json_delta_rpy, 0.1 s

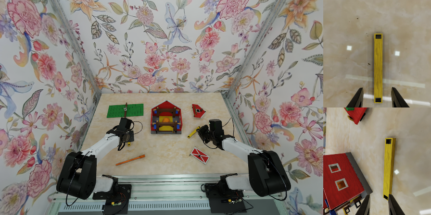R 335 -217 72, 63 30 -71, -54 -49 -69, 24. L 303 259 64, 47 6 -88, 12 -99 0, 35. Camera -130 47 872, 65 -2 -76, -1 -100 1

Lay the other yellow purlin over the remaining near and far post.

{"right": {"position": {"x": 0.2, "y": 1.8, "z": 1.2}, "rotation": {"roll": -3.2, "pitch": 1.9, "yaw": -0.7}, "grip": 0.35}}
